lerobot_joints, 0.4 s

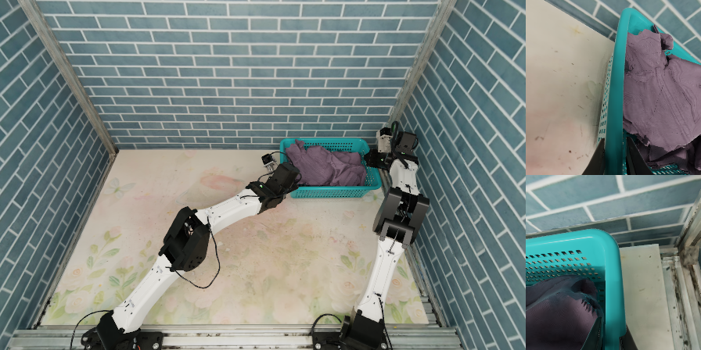R joints -23 146 131 -31 -29 -7, 623 -483 95, 75 21 -63, 5 -96 -26, 15. L joints -48 149 132 -20 -24 -58, 505 -151 100, 79 -26 -55, 10 -83 54, 19. Camera -134 -60 880, 65 -1 -76, 0 -100 1
{"right_j1.pos": -23.2, "right_j2.pos": 146.2, "right_j3.pos": 130.6, "right_j4.pos": -30.9, "right_j5.pos": -29.1, "right_j6.pos": -7.3, "right_grip.pos": 16, "left_j1.pos": -47.8, "left_j2.pos": 149.3, "left_j3.pos": 131.7, "left_j4.pos": -20.1, "left_j5.pos": -24.0, "left_j6.pos": -57.9, "left_grip.pos": 20}

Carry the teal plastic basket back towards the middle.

{"right_j1.pos": -23.6, "right_j2.pos": 146.2, "right_j3.pos": 135.8, "right_j4.pos": -36.3, "right_j5.pos": -28.2, "right_j6.pos": -8.1, "right_grip.pos": 0, "left_j1.pos": -47.9, "left_j2.pos": 149.6, "left_j3.pos": 137.9, "left_j4.pos": -26.8, "left_j5.pos": -24.1, "left_j6.pos": -56.2, "left_grip.pos": 0}
